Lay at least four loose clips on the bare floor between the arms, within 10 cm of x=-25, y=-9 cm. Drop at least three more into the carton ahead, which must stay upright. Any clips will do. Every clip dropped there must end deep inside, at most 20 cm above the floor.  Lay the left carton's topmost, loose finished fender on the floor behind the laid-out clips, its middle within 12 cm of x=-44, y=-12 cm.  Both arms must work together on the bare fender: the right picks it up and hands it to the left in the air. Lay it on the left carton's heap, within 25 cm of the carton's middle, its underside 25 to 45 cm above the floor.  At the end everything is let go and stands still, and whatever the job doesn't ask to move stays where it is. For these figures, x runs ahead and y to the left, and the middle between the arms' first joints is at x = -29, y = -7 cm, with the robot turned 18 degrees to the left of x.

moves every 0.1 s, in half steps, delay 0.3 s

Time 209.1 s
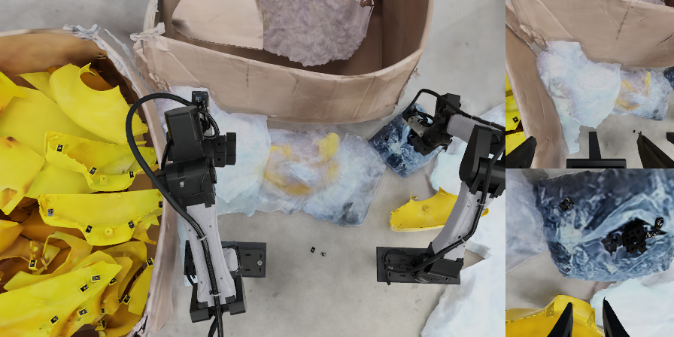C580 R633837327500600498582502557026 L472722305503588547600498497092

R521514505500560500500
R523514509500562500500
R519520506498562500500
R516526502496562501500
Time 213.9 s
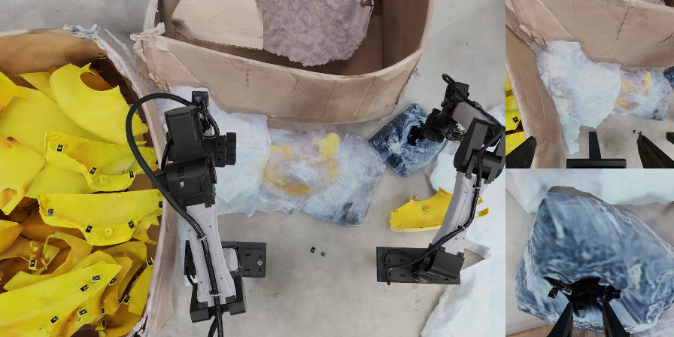C580 R645853343498600497460497408026 L472722305503588547600498497092

hold
hold
hold
R501502504
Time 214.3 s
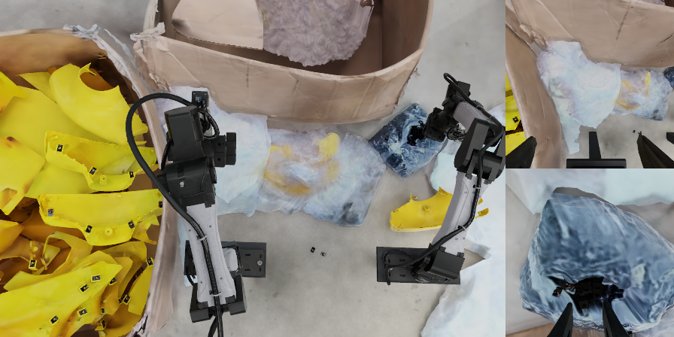C580 R646853343498600498460498408026 L472722305503588547600498497092

R501506506500502500500
R499514504
R497524493
R494526488
R496524491
R497520495
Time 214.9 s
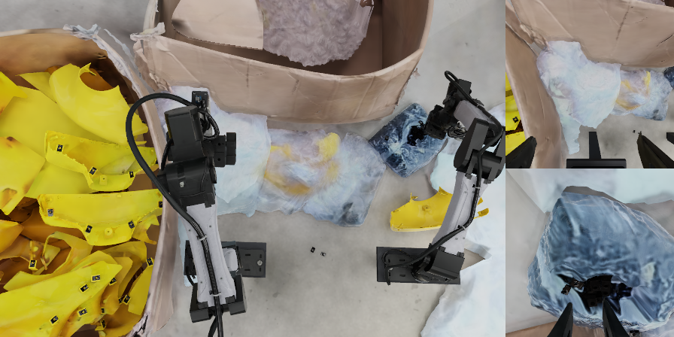C580 R646853345499600500459499409026 L472722305503588547600498497092

R497516497
R497514495
R497510495
R497508497
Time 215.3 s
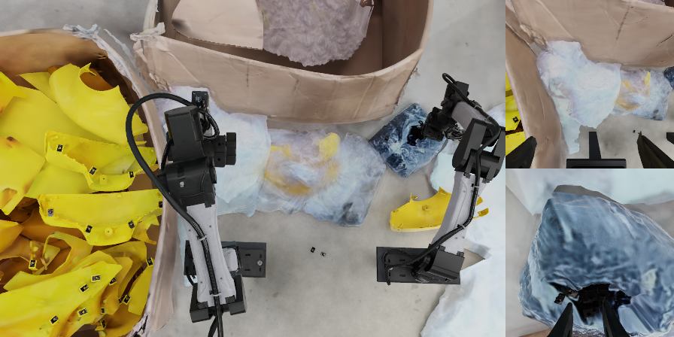C580 R646856344498600499459498409026 L472722305503588547600498497092

R497506497
R497508497
R497506495
R498506498
hold
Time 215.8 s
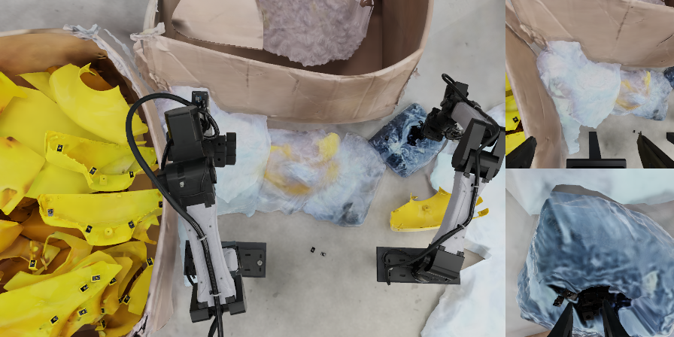C580 R646856344498600498459498409026 L472722305503588547600498497092

hold
hold
hold
R500504502
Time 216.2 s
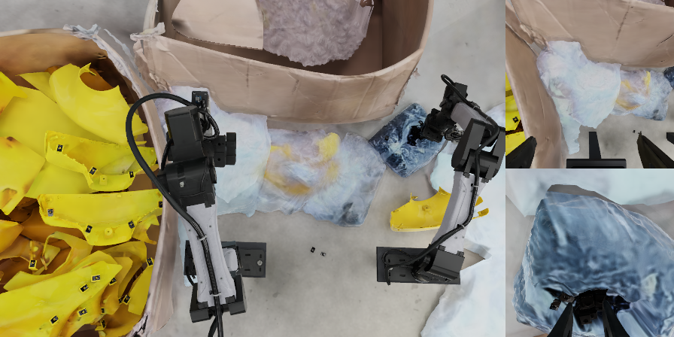C580 R646857344498600498459497409026 L472722305503588547600498497092

R500510502
R498510500
R498508498
R498502500500500500482
R498500500500500500482
R498500500500500500493
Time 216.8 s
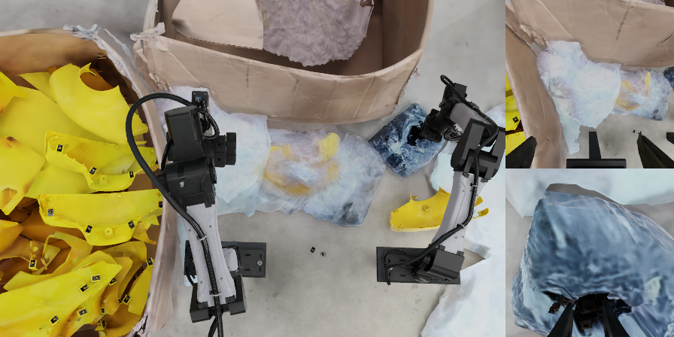C580 R646859344498600498459497409026 L472722305503588547600498497092

hold
hold
hold
R503480513504500499500
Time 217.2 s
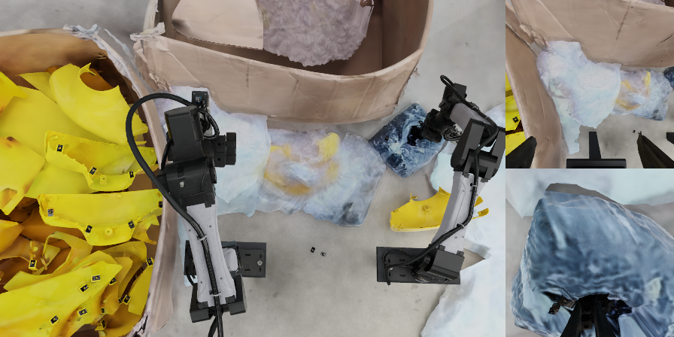C580 R646859344498600498459498409011 L472722305503588547600498497092

R508460528509500496500
R512448538513500497500
R514434546515500495500
R511406541513500495500
R511380535513500497500
R503366507504500499500
R493370478493500503500
R493410478494498501500
R497446493
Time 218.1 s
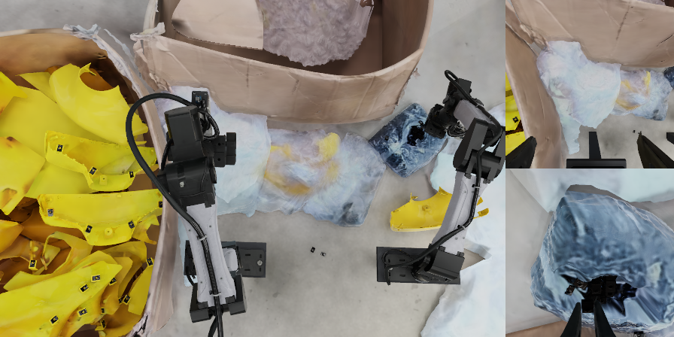C580 R647848347499600501458501409010 L472722305503588547600498497092

R500468498
R501472496
R502472498
R502470500
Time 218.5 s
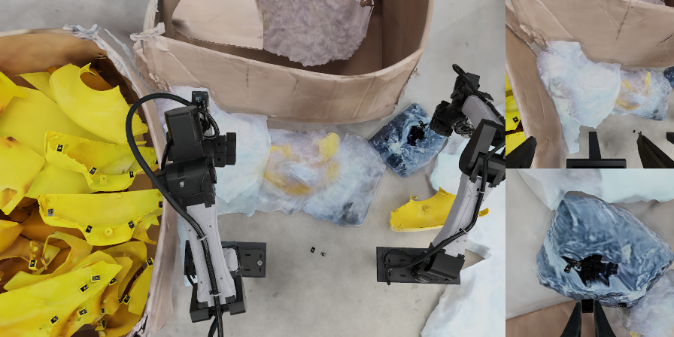C580 R646840344498600498459497409010 L472722305503588547600498497092

R503470505
R505476507
R503488503
hold
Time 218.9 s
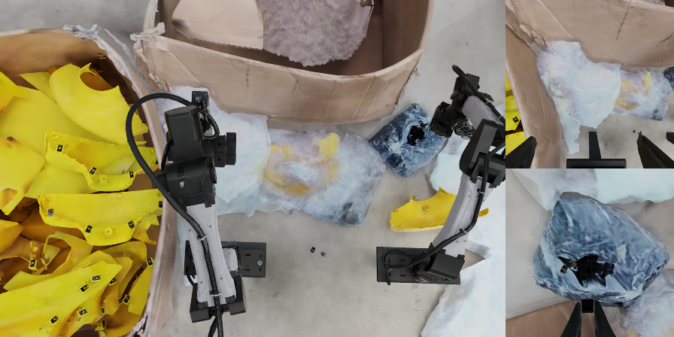C580 R646838344498600498459497409010 L472722305503588547600498497092

R499504494
R499504496
hold
hold
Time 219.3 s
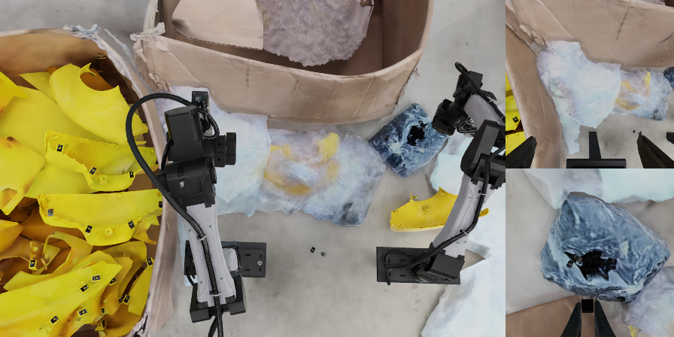C580 R646836345498600499459498409010 L472722305503588547600498497092

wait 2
R494500490498490500500
R487496483500480500500
R477488472500466500500
R469478475504456499500
R463474475506446499500
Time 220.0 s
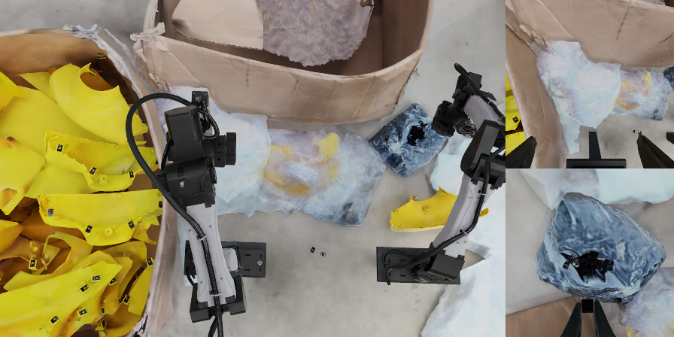C580 R645837341497600496462495408010 L472722305503588547600498497092

R457476472506442499500
R455482463504442499500
R452486458502442498500
R448490456502440498500
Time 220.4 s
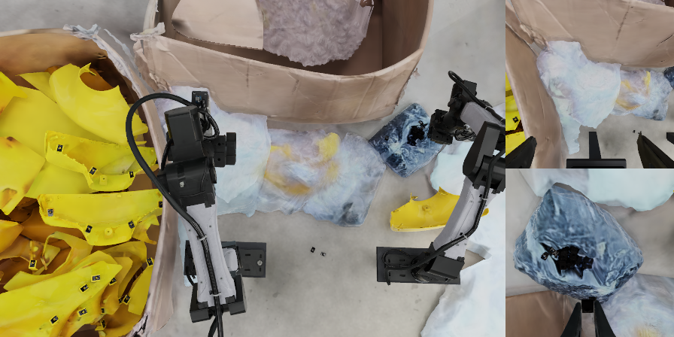C580 R640834335498600496484496401010 L472722305503588547600498497092

R445492453502440498500
R445494451502440500500
R444494448502442500500
R447496451504442501500
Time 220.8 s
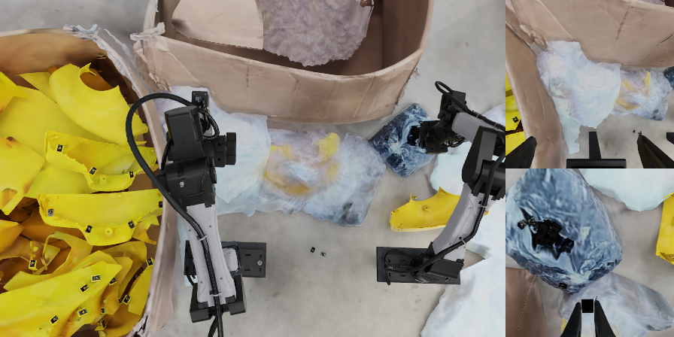C580 R631833325498600496514496401010 L472722305503588547600498497092

R445496451504442501500
R447498453504442501500
R447498453502442500500
R448500456502442500500
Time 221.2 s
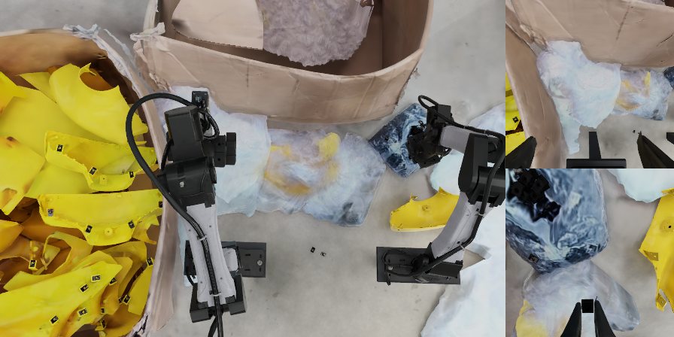C580 R622832315499600496542497409010 L472722305503588547600498497092

R450500456504444501500
R452500457504444501500
R452498457502444500500
R452500458502442500500
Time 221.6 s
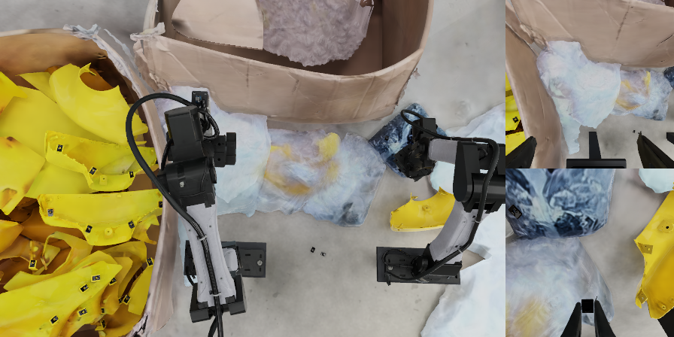C580 R614832306500600496567497426010 L472722305503588547600498497092

R452500458504442501500
R452500457502444500500
R453500455502444500500
R452500458502446500500
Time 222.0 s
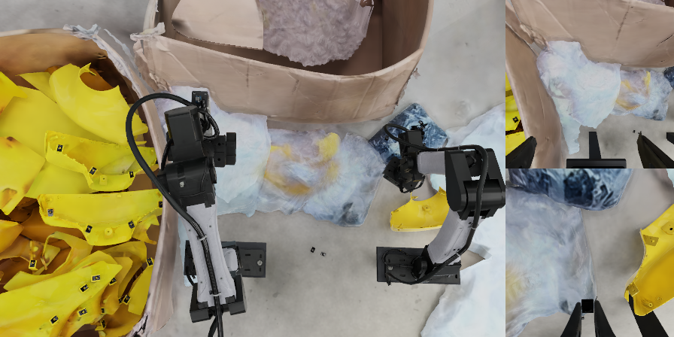C580 R606832297500600496586498448010 L472722305503588547600498497092

R452502457502446500500
R450502456502446502500
R451502454502446502500
R449502454502446502500
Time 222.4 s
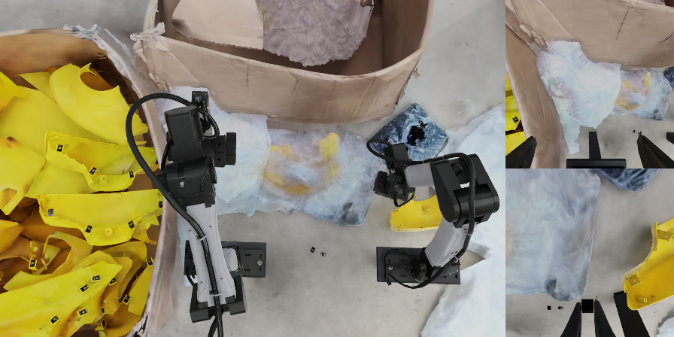C580 R599832289501600496596498472010 L472722305503588547600498497092

R447502453502446502500
R445502451502446502500
R446502449502448502500
R444504448502448502500
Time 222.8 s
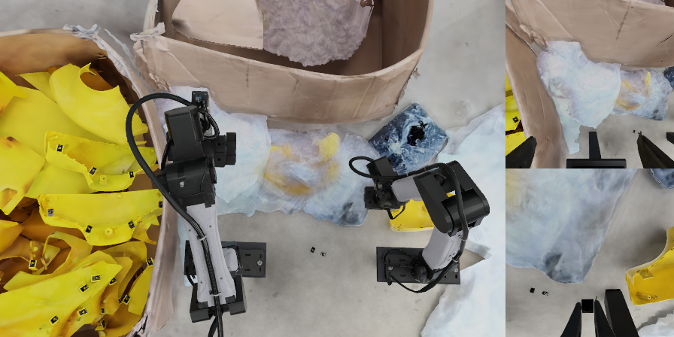C580 R590832279502600497600498506010 L472722305503588547600498497092

R444504447502450502500
R442512446502450502500
R443518444502452502500
R447530445500452502500
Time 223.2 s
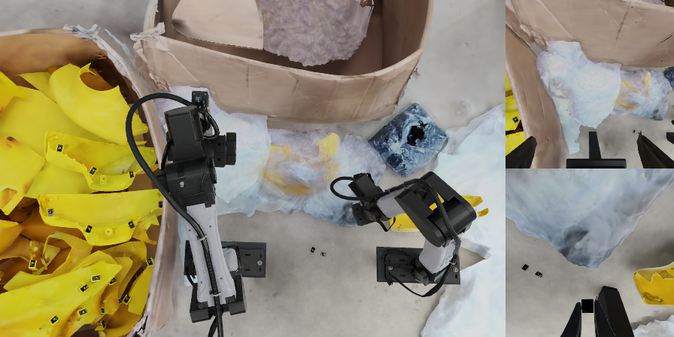C580 R582833270503600498593498536010 L472722305503588547600498497092

R457544437497454497500
R466560441495458495500
R462568449497460497500
R463578463498466500500
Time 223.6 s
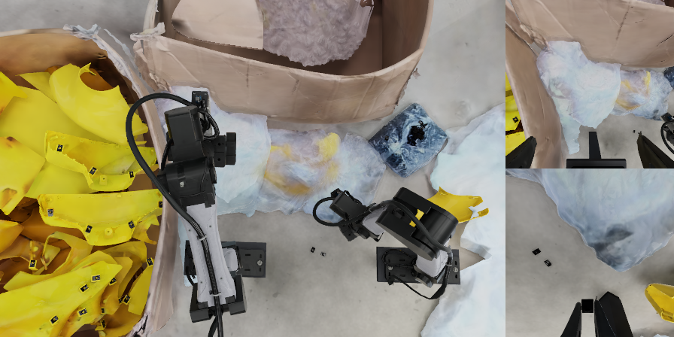C580 R572835261501600501579499561010 L472722305503588547600498497092

R468584468498468498500
R476586470497470497500
R479586473498472498500
R482582478498474500500
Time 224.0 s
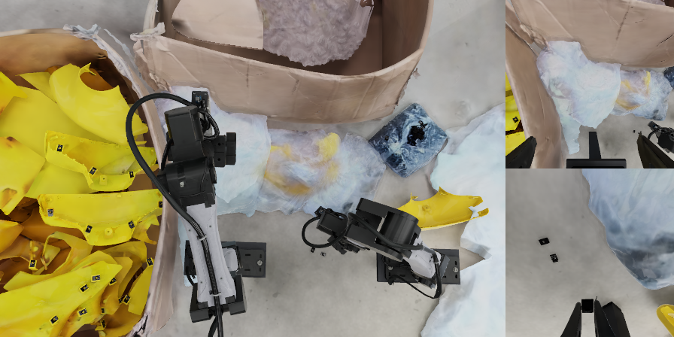C580 R566846254501600500565499576010 L472722305503588547600498497092

R486572480498478498500
R491560484498484498500
R494552488498490500500
R498546491498494500500
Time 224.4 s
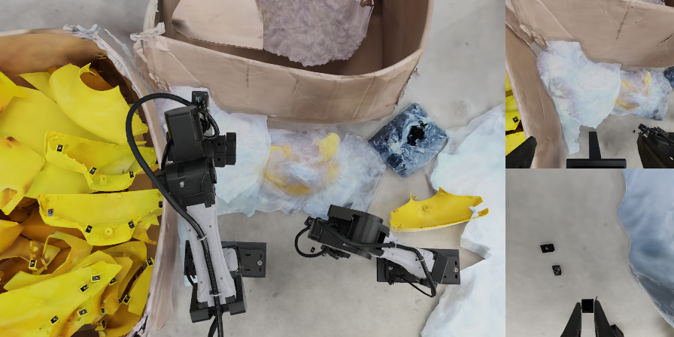C580 R563858251502600500553499585010 L472722305503588547600498497092

R504542493
R504538493
R502536492
R504534493
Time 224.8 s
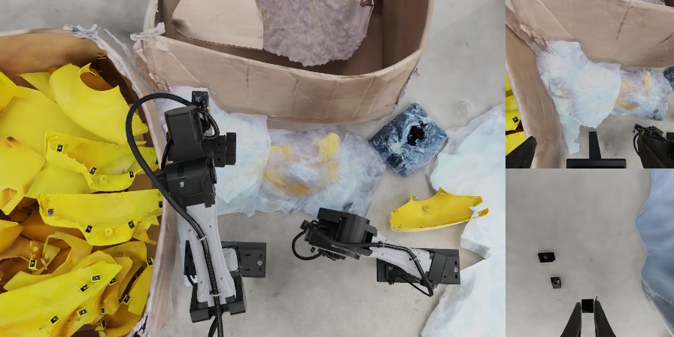C580 R562864250502600501550499587010 L472722305503588547600498497092

R502534492
R504534493
R504530491
R506522491
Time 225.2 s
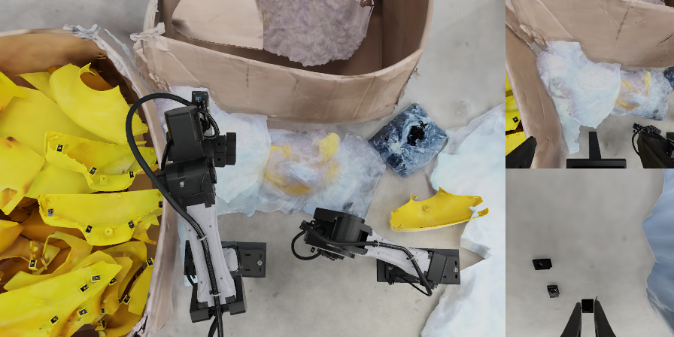C580 R562867250502600501550499587010 L472722305503588547600498497092

R506518491
R504518493
R506518493
R506518493
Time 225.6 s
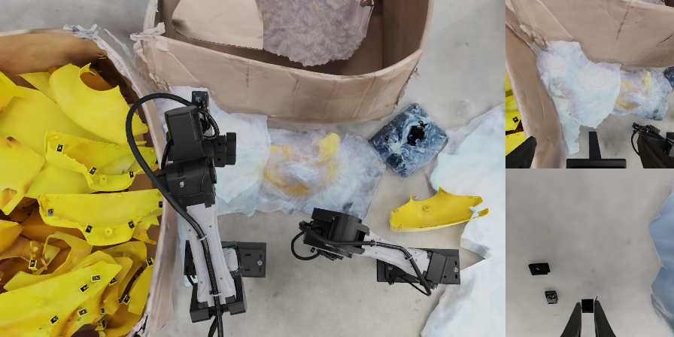C580 R561869250502600501550499587010 L472722305503588547600498497092

R506512493
R501506494
R497504497
hold
hold
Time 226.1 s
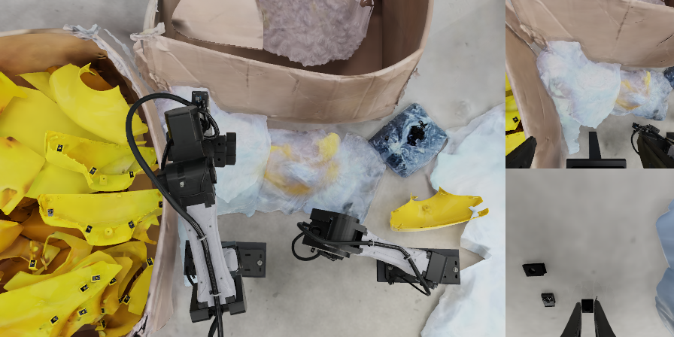C580 R562870249503600500549498587010 L472722305503588547600498497092

hold
hold
hold
R500500500500500500522
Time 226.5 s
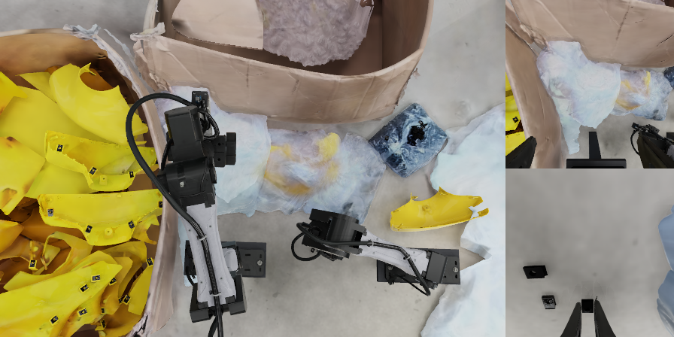C580 R562871249502600500549498587010 L472722305503588547600498497092

R500500500500500500522
R500500500500500500512
hold
hold
hold
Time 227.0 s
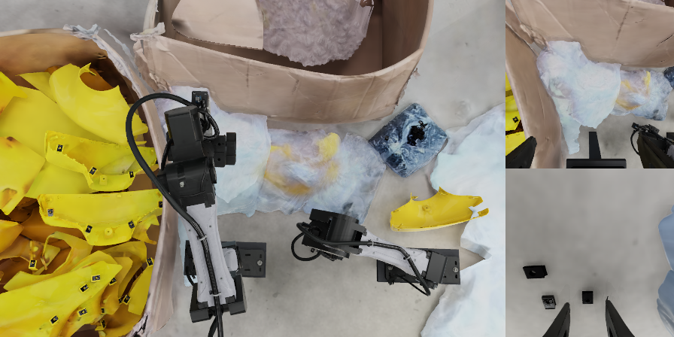C580 R562871249502600500549498587031 L472722305503588547600498497092

R500470500
R500440500
R503394513500506502500
R500364527501510504500
R507354543503518507500
R517358551503522507500
R540378566503528507500
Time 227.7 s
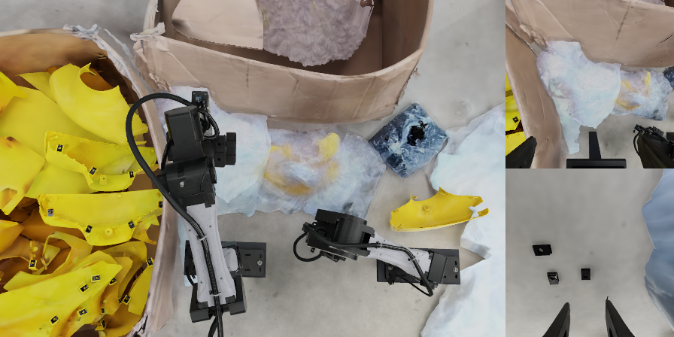C580 R564858250505600500550498586031 L472722305503588547600498497092

R556396578503534507500
R563432578503534505500
R560460569502528502500
R561478559500522500500
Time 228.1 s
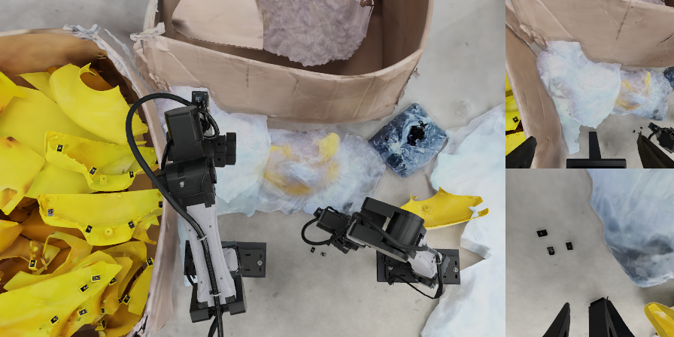C580 R571837260504600499566498575031 L472722305503588547600498497092

R563484557500522500500
R559486565503524503500
R559488566503524503500
R556490570503524503500
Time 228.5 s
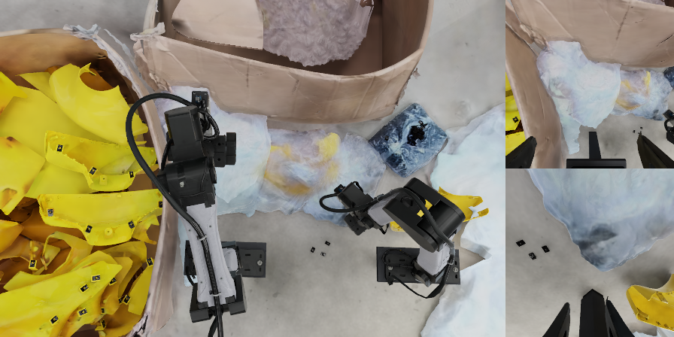C580 R581833270503600498579498561031 L472722305503588547600498497092

R553490575503524503500
R556492572504524501500
R559496566502524500500
R562500561500526500500
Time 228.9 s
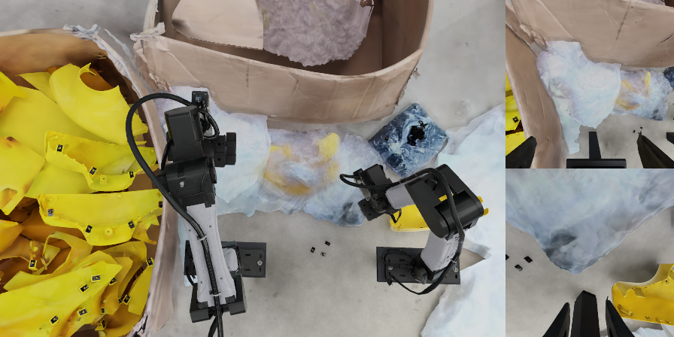C580 R590833279502600498588499548031 L472722305503588547600498497092

R562500563498526500500
R562498563500528500500
R563498565500528500500
R564498563500528500500
